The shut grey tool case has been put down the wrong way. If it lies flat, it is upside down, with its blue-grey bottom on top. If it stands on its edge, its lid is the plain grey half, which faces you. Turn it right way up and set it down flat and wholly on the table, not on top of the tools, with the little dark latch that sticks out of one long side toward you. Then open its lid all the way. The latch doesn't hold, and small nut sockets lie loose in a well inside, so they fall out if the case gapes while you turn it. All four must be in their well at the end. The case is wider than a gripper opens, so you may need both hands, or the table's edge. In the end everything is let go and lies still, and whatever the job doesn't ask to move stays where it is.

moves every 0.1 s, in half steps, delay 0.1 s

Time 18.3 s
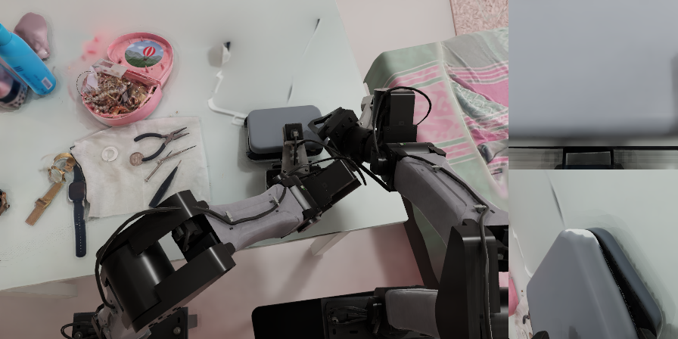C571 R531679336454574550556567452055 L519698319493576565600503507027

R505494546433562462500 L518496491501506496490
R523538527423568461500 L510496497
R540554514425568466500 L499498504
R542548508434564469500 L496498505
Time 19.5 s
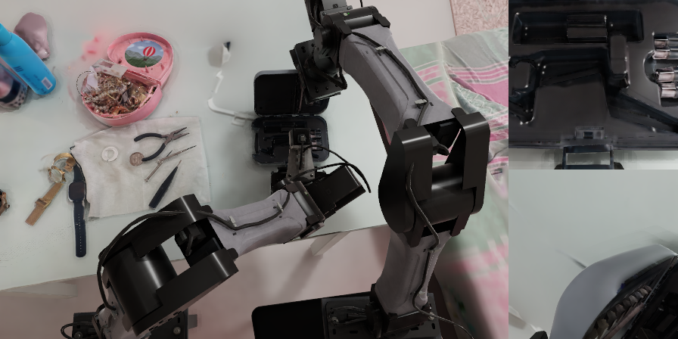C571 R528679358487596527530529409063 L522698317496576565600503503027

R528554510475506485522
R532554505472506484516
R533552503470506483515
R535550503472506484507
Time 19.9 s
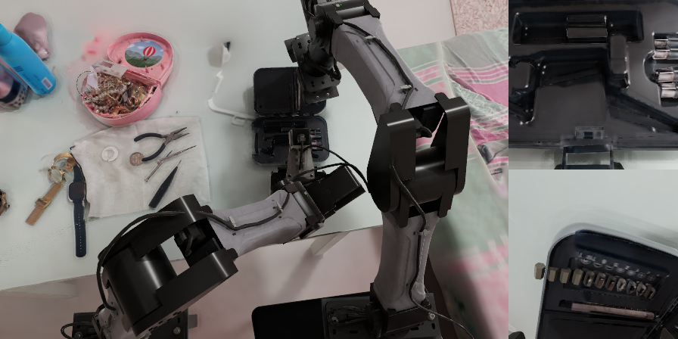C571 R528683362489597521530523408088 L522698317496575566600503503027

R535540510483506488500
R533532514492504491500
R531526508494504492500
R528524505494504492500
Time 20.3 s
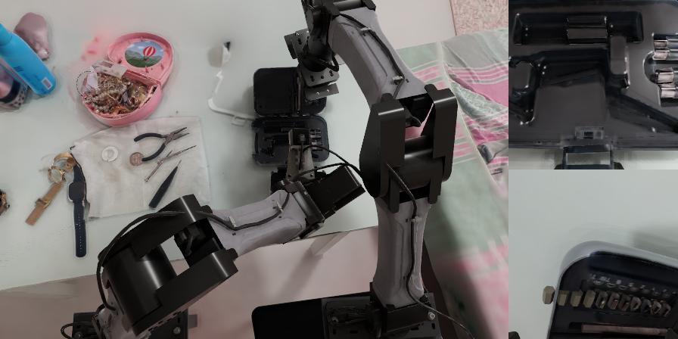C571 R529685364490598519529521407091 L522698317496575566600503503027

R524524504494502492500
R522524503494502492500
R523524501494502492500
R523524501492502491500
R523524501494502492500
R516518501496502492500
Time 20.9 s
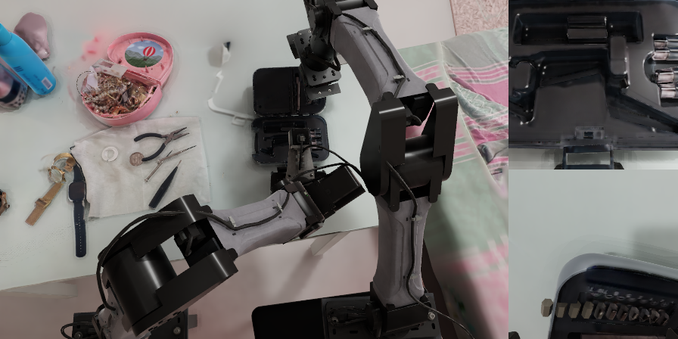C571 R530687366491598518529520406091 L522698318496575566600502503027

R510508497498500495500
R503502497
R501500496
R499500496
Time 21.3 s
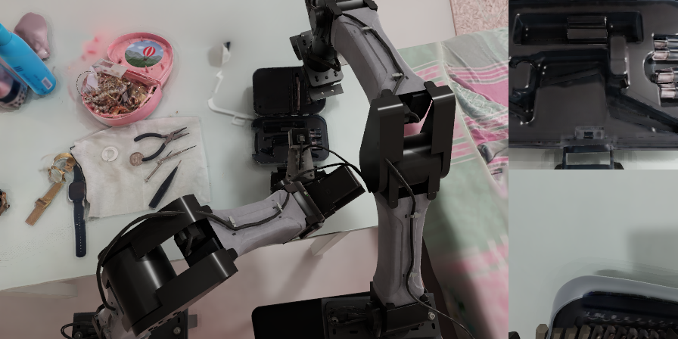C571 R532688366494598518529519406091 L522698318496575566600502503027

R499500496
R499500496
R499500496
R499500496
R499500496
R499500496
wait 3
R506482500 L500500500500500500533
R512462502 L500500500500500500533
R536432500506500500500 L495476490499508502527
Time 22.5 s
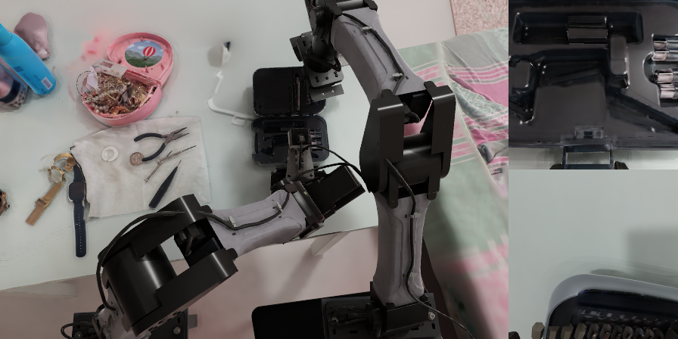C571 R532687365494598516530517406091 L522698317497576565600500504058

R558410497512500502500 L488450479501516504500
R582408471527500503500 L463410466502532505500
R591396451546500503500 L441382456504546508500
R567406458555498506500 L435400463502546511500
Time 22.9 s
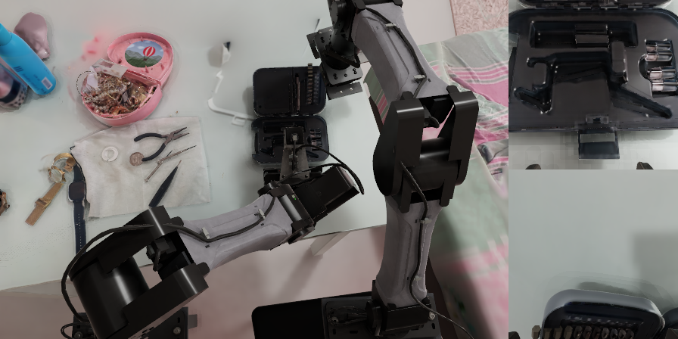C571 R545682356496599516528517406091 L518686313506575566600495496059

R539414498563496507500 L445430477501542515500
R511440536553494506500 L467480485497532520500
R496464541537494504500 L482514483494524523500
R490470541528496505500 L492520487495518520500
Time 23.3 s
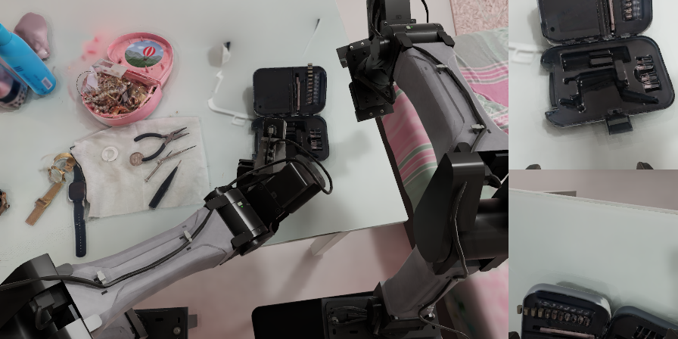C571 R551674352495594534528533410091 L511675311515574566598495483059

R489470532523496506500 L495514490497512516500
R489474526519498506500 L496512492497510514500
R490474522517498506500 L496508494498508512500
R489474520515498505500 L497506497499508510500
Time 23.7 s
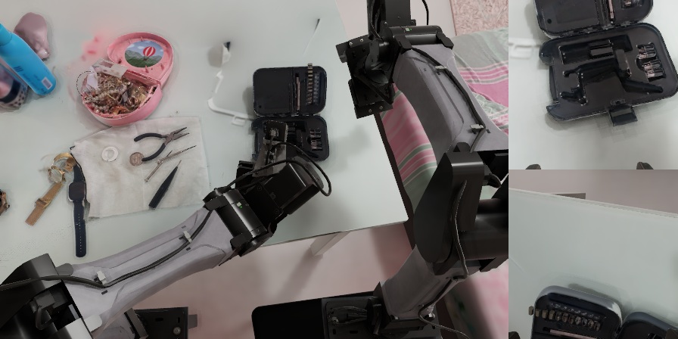C571 R551674354495593537529537412091 L511677310515575564598498480059

R493474514513498505500 L499506497499506508500
R494480511509498503500
R498488506
hold
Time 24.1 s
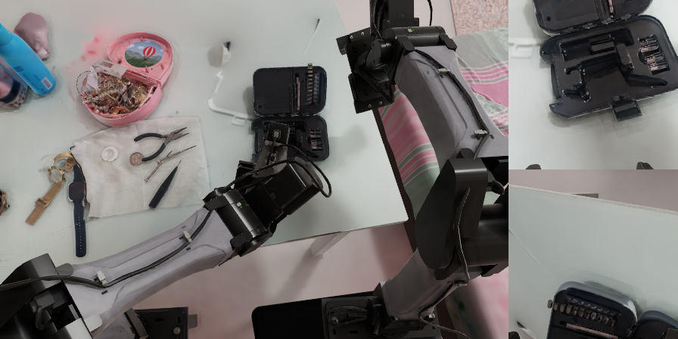C571 R550670356493590543529543414091 L510677310514576564597501477059

hold
hold
hold
hold
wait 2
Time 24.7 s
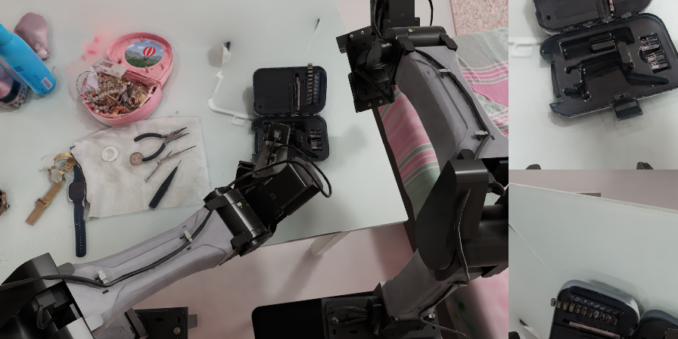C571 R550670356493590543529543415091 L510678310514576564597502477059

L501498503
L501496503
L501496503
L501496503
L501496503
L504496501
L504496501
L502496501
L501496503
L501496503
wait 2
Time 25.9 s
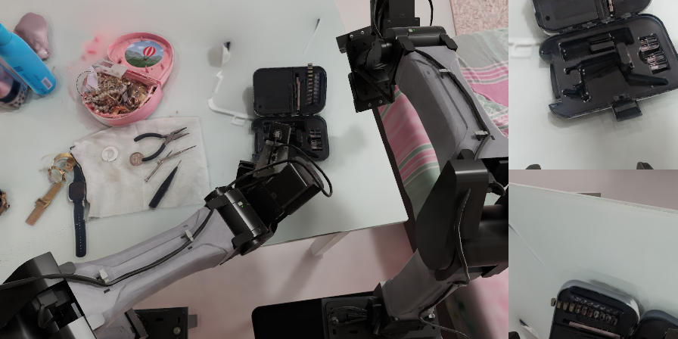C571 R550670356493590543529543415091 L511677310514576564597502477059

hold
hold
hold
hold
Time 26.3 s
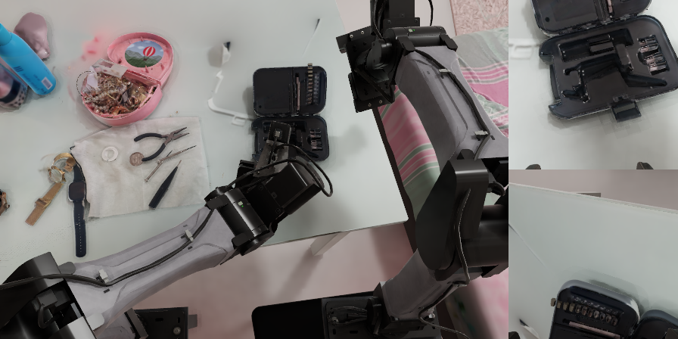C571 R550670356493590543529543415091 L511677310514576564597501477059

done
